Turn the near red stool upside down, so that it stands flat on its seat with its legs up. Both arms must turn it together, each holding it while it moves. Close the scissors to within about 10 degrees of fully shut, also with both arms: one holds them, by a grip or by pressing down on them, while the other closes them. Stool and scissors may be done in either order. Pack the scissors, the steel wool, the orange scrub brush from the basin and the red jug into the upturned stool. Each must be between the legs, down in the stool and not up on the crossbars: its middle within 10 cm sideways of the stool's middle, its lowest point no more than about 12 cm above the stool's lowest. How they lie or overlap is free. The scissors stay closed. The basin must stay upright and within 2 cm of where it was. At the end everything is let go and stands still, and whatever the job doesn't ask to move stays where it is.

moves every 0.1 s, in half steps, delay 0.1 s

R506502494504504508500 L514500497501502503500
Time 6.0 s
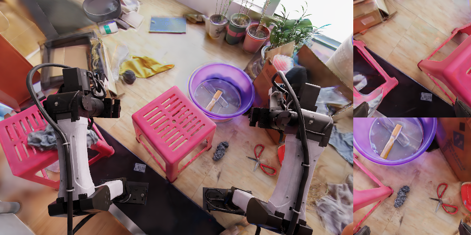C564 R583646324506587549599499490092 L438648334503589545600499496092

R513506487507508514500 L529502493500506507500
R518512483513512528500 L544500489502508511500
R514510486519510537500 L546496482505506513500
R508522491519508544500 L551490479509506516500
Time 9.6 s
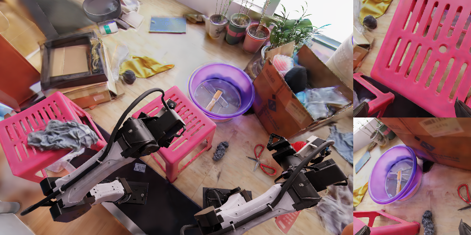C564 R598654302519551584570553452092 L486652318498580560585533459092

R502506468535532505500 L567520483517510518500
R501508467537530503500 L568520481518510517500
R500512468539528500500 L570520482519512518500
R501516469538526497500 L572520483522512517500
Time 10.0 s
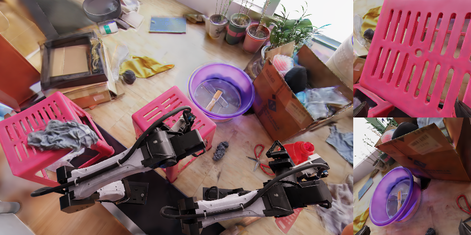C564 R600656296538533586562560449092 L498654313498575566578543454092

R501524474541520496500 L571520485522512517500
R502532475544516496500 L569520486524512518500
R493534493543496507500 L567518490524512518500
R482532509543478519500 L568514493525514517500
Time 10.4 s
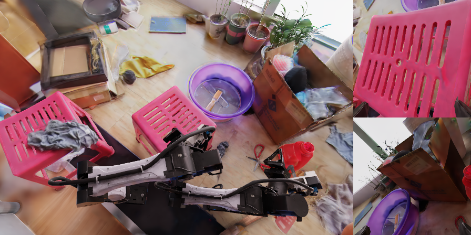C564 R603659291553512584563560451092 L509657309499569573570552451092

R472518527535462531500 L564512498525514517500
R465508537527454542500 L562512501527514518500
R467496543519452544500 L560514507528514523500
R470496548513452545500 L559516509526514525500
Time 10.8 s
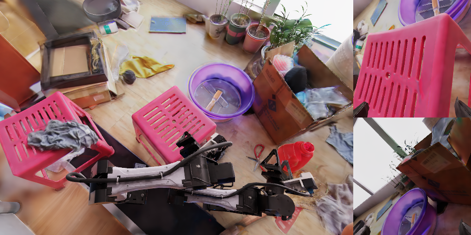C564 R600660293540497592569566472092 L519661307502560580563562453092

R473494547510454543500 L555516515527514528500
R486496532505470532500 L537508513519510522500
R497500515502488523500 L518500510512506518500
R501498506499498512500 L510496507508504513500
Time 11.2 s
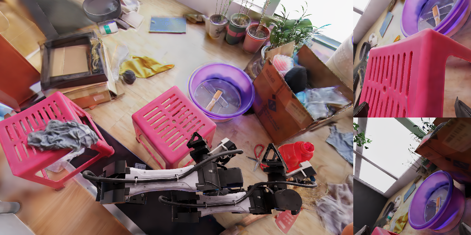C564 R595660300514497599560580494092 L528664308502550586553573457092

R502492504 L509496504506502509500
R502488504 L509498504504502508500
R502484504 L511500502503502507500
R503486502 L509500501
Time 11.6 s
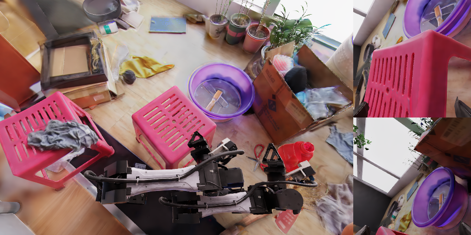C564 R595660301513498599556583494092 L528664308501549587551575458092

R506490502 L504498501
R504496501
R506498499
R506498499
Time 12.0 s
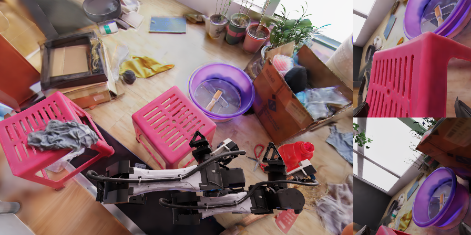C564 R594659301512498599557582495092 L529664308501548588549576458092

R506500499
R503500499
hold
hold
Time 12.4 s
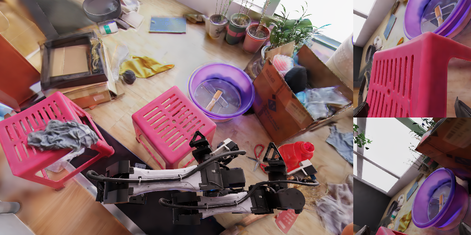C564 R595659301513498599557582494092 L529664308501548588549576458092

hold
hold
hold
hold
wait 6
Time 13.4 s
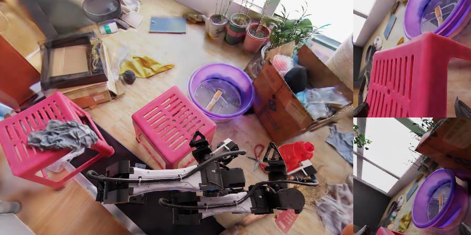C564 R595659301513498599557582494092 L529664308501548588549576458092

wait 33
L502484508
L503466517
R488504514501488506500 L504458522
R474510528501474510500 L502460526
R462518542500464517500 L497476522
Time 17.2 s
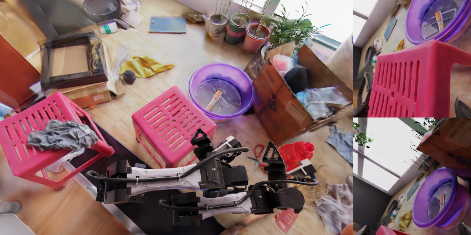C564 R593658302509497600558581497092 L530659309502548588551575458092

R459528547498460525500 L496486517500500507500
R454534551494460527500 L497496512500500507500
R455538552492460530500 L498498511
R455536552490462525500 L495508504506508509500
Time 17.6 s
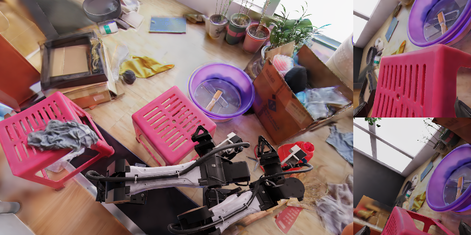C564 R585660309487498599551585509092 L531656311502548588551575458092

R454538551489464527500 L494516498514514512500
R452534550486466524500 L482526490522520522500
R449534550486468524500 L472518484528524526500
R449528550485468522500 L467508480531524526500
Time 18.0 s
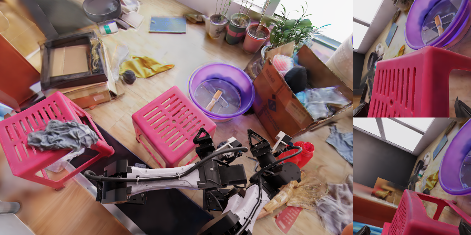C564 R575665319459500591536592516092 L533662310507543590546578458092

R451524551487468520500 L465506481534524528500
R451518551486468517500 L463508483533520530500
R451512551487468515500 L462512482533518534500
R449512550488470514500 L463512483531516533500
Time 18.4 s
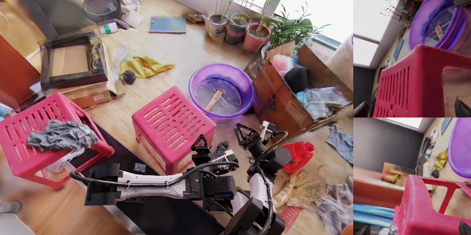C564 R566670326443501582524596515092 L532666306517532593539585464092

R448512549488470514500 L462514484529516532500
R446516551487470515500 L461514486526514532500
R446518551486472514500 L460516485527512535500
R445520550484472513500 L463518487525510534500
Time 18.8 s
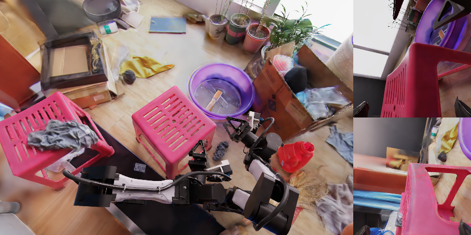C564 R555674335426502567513599512092 L530670302526520595529592473092

R443516549487472513500 L463522490524508533500
R443514549488474511500 L464522493521508533500
R442518547485474512500 L466522494521508533500
R462512532489484509500 L471512497517506526500
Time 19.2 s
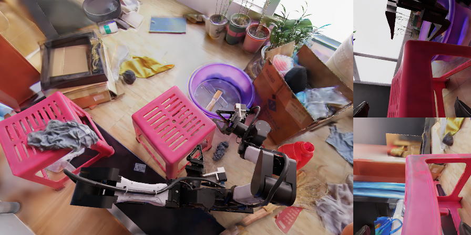C564 R546677341417501556506600507092 L528673300530514595520596480092

R465510530490486508500 L473512501514504526500
R467510528491486506500 L476514500513504523500
R461510529493486507500 L477514502513506521500
R475508519495490504500 L480516501510504521500
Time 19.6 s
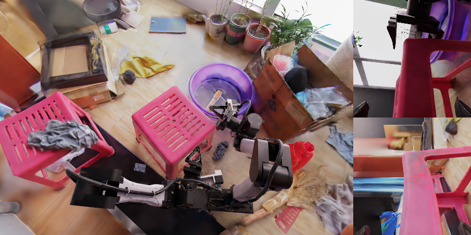C564 R539679347412500547501600502092 L526674299532509594514598486092

R477508516492494504500 L484518506509504523500
R480506515496496502500 L489516509506504516500
R477510516496494502500 L491518510506504516500
R480508515 L491522510504504515500
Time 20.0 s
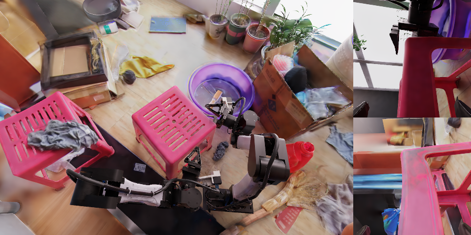C564 R535679349410500543500600500092 L525674299533507594511599489092

R484506516 L491522513504502515500
R484506516499498502500 L491522513504502515500
R483506518 L491520513504504512500
R484508516 L489520512504504512500
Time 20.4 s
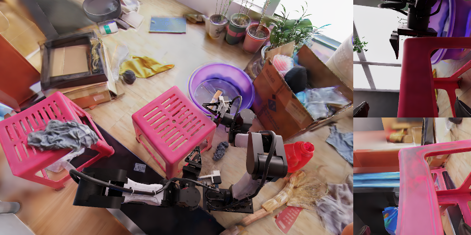C564 R532680350408500540499600499092 L525675300534506594508599491092

R491506513 L491518510504504512500
R498504511 L490518508501502513500
R499504509 L491516506502502511500
R499502509 L491514506502502508500
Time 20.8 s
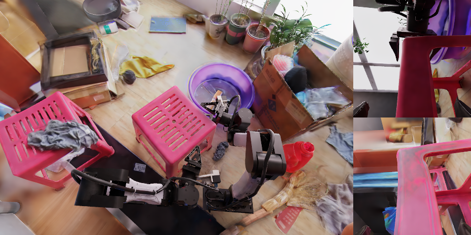C564 R530680351408500540499600498092 L525676301534505594506600492092

R499504509 L491512506501502506500
R500504507 L492512504500502507500
R499502504 L496506502
hold
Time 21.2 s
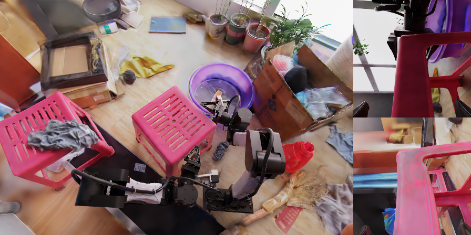C564 R530681352408499540499600498092 L524677302535506594503600492092

hold
L497498501
L497496501
L497496501
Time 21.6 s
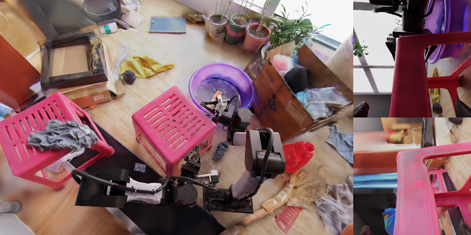C564 R530681352409499540498600498092 L524678302535507593502600492092

L497496501
L497494501
L497494501
L500496500
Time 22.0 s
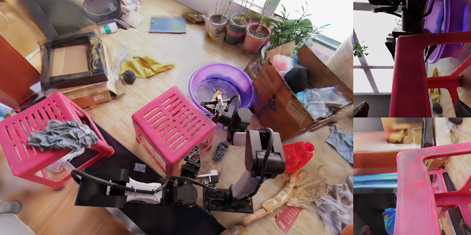C564 R530681352409499540498600498092 L524678302535507593502600492092

hold
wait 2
R484500506499484502500 L503498517500486500500
R471498512500472500500 L506498533500472500500
R474500507497474501500 L509492530501474496500
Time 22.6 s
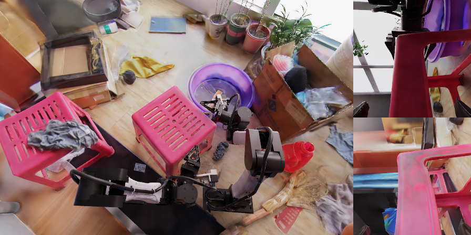C564 R529680354408499539498600499092 L524678303533507594500600492092

R473500494497478501500 L512492529501480491500
R474502492497484501500 L508494527502486494500
R471504493496486499500 L512496529501488496500
R475504495496488499500 L515496524499490497500
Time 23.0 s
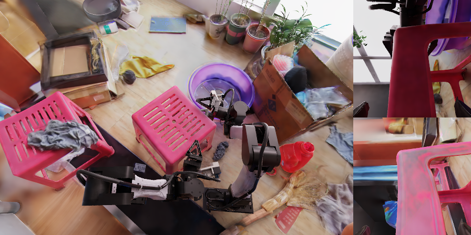C564 R525680355405499530498600499092 L524678308524507597502600492092

R481504497498490499500 L517496521499494497500
R482504498500492500500 L517498518
R483506496 L518500517
R483506496 L520498516
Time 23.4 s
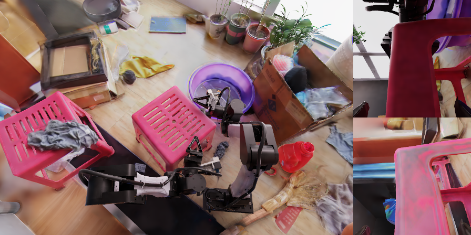C564 R521680356404499527498600498092 L524678312520507598502600492092

R487502498 L522498515
R489502498 L519498511
R492502497 L517498507
R495504497498498499460 L517498504503500499460
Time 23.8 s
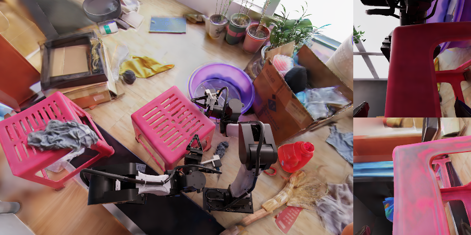C564 R520680356403499525498600498092 L524678313520507598503600492092

R497504498498498499460 L517498504503500499460
R497502498498498499460 L515500503501498503460
R498498496500498500460 L513504502501500506460
R498498496500498500460 L512502501501500503460
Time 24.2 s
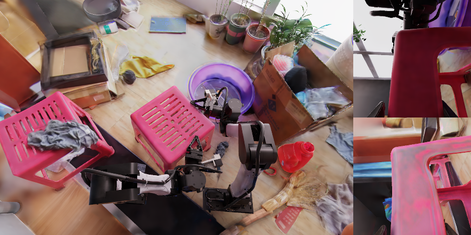C564 R519680356403499526498600497056 L525677314520506598506600493056

R498498496500500500460 L510504499499500504460
L509502501
L507502500
R498498496 L507502500
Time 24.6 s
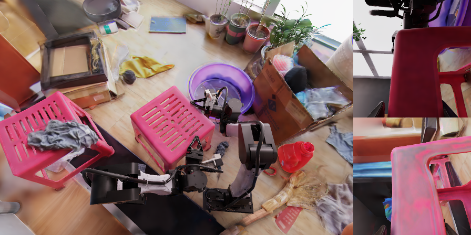C564 R519680356403499525498600497056 L525677314519506598506600493056

R498498496 L509502501
R498498496 L507502500
R498500496 L507502500
R498498496 L507502500
R498498496 L507502500
R498498496 L507502500
R498498496 L509502501
R498498496 L507502500
R498496499497502501490 L502494501497502501490
R497494505494504501490 L492486504494504498490
R496486507490506501490 L488468507491506496490
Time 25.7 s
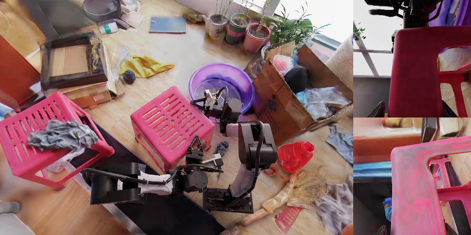C564 R519680356403499525498600497056 L525677314518506598506600492056

R494478506488508499490 L487458505489510495490
R495470504487508498490 L488446504486512493490
R499464502484508499490 L492438504486514493490
R501460503482510498490 L494430506484516492490
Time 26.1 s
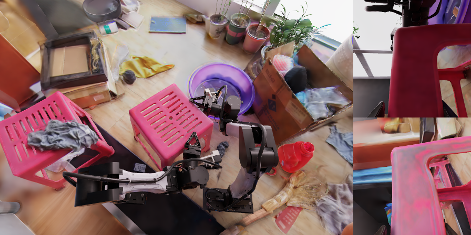C564 R518678358404502529499600491056 L522672316519514597506599485056

R501456503482510498490 L494430506483516493490
R501454503479510498490 L493426507481518492490
R501454503479512498490 L492424509480518491490
R501454503475512498490 L491418510475520490490
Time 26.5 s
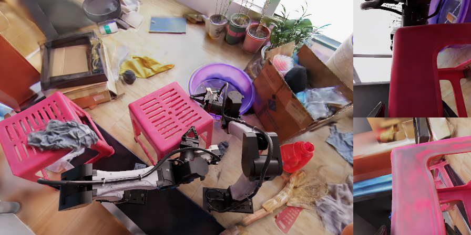C564 R519675359406509534501598478056 L520664318525525593507596472056

R502454501472514495490 L491416513472520488490
R503456499470514494490 L492416516470522487490
R507458497470516494490 L492418516468522486490
R508462496468516493490 L494424520465524484490
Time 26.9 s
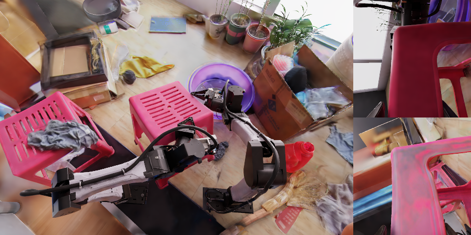C564 R520672360410520539503591460056 L517653322532542585508588454056

R510466492466516494490 L495426521465524481490
R514472490466516494490 L502436523463524480490
R517476490466516494490 L505442525463524480490
R519484486464516493490 L507452526462522477490
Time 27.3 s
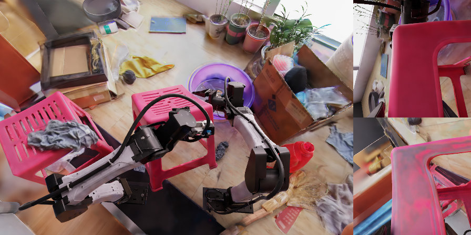C564 R522673359416536540504579438056 L514645327541559570508574433056

R520486485464516493490 L511458527461522476490
R524492482466516494490 L514470526462522474490
R524498482466514494490 L518476527463522473490
R526504483467514495490 L523488530463520473490
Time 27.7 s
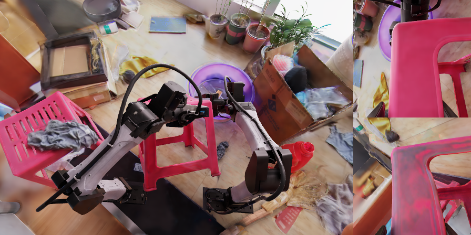C564 R525677356423552537504561421056 L512644332548571551507555417056

R523510484468512498490 L525496531462518470490
R521520483468510498490 L526510530462514470490
R521528480468510498490 L526518530460512470490
R518530481469510499490 L527526528461508472490
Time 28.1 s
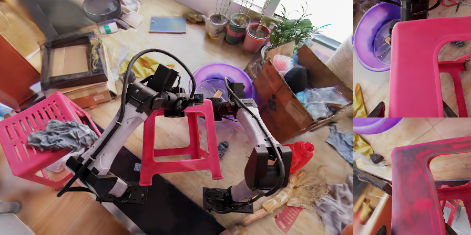C564 R531686351432568527500537407056 L513650338558577526502530405056

R518532481471510500490 L527530528463506473490
R517532482473508501490 L526534525465504474490
R513534480473506501490 L526536522464502475490
R511534481473506501490 L526538522464500475490
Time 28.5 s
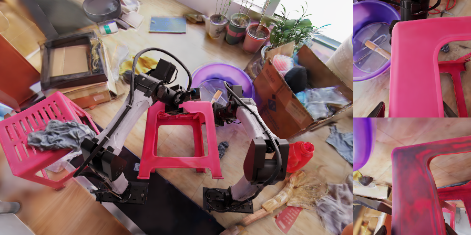C564 R537697347439577516496518402056 L515660343565576506497510401056

R510536482474506502490 L525542520462498477490
R508538484478506504490 L524544518466498479490
R505536486479506505490 L523544516467496480490
R499520490487504508490 L520524509475494483490
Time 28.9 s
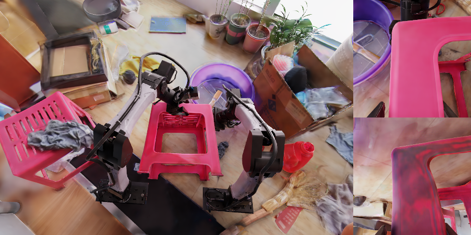C564 R540706344443582507494504400056 L517670346569573493494496400056

R499518490491504506490 L518524505477494484490
R501520488489504505490 L517526504477494487490
R500524486488504504490 L515532503477494487490
R500526486488504504490 L513534502478494490490
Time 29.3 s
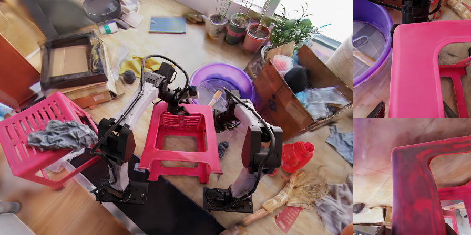C564 R541710343443582503492497400056 L518674348572568488493489401056

R500520486491502503490 L513530499478496493490
R503516485492502502490 L513528499480496494490
R503516485492504502490 L513526499482496495490
R505514486493502500490 L513524499483496496490
